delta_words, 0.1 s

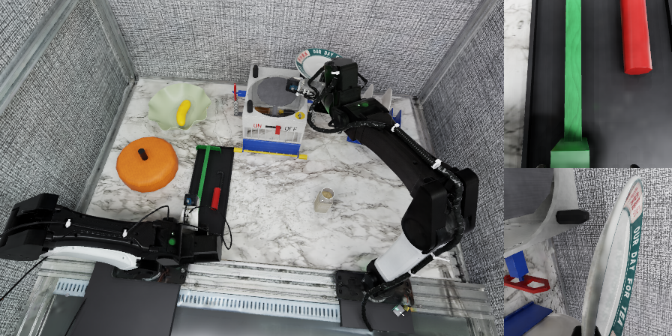R 210 586 623, 1 47 88, 19 -87 46, 5. L -154 825 291, 5 79 61, 100 0 -9, 49. Camera 871, 1 86 51, 100 -1 0

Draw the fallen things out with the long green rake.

R right 24 up 47 near 7 tipaway 1 cw 2 tipleft 9 close 5 L right 2 down 7 near 2 tipaway 0 open 1
